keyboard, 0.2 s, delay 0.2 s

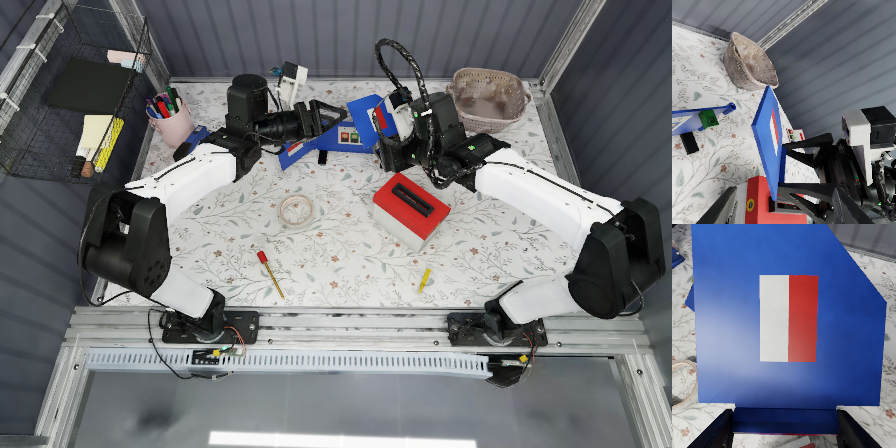R 106 645 537, -42 64 65, 88 9 47, 60. L -10 584 555, 89 22 39, 40 -79 -47, 57. Camera 840, -1 88 47, 100 1 0

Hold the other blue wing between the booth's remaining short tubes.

R> x41 L> w1
